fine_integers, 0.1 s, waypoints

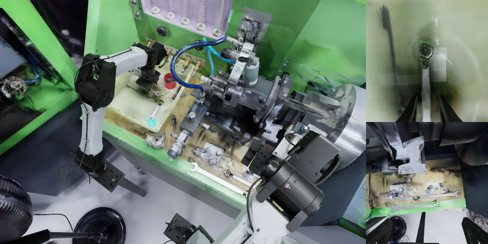R 283 -270 307, 48 2 -88, 2 -100 -1, 95. L 414 297 17, -1 17 -99, 100 3 0, 30. Camera 45 -152 853, 34 23 -91, 56 -83 0
28295,-26966,30667,-30311,-306,-7710,9460,41446,29709,1656,-20955,-21621,-1780,3026

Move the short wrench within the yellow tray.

28292,-26958,30668,-30308,-311,-7710,9460,41164,29738,689,-20973,-21670,-1660,0
